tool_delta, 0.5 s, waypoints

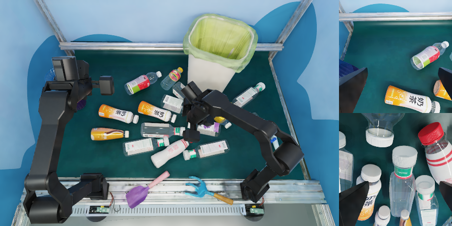R 76 763 338, -34 94 4, -3 3 -100, 86. L -269 582 429, 0 65 76, 100 1 0, 86. Camera 863, 2 89 46, 100 -2 0

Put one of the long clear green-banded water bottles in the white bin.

R499504508499500501466 L500500500500500500500
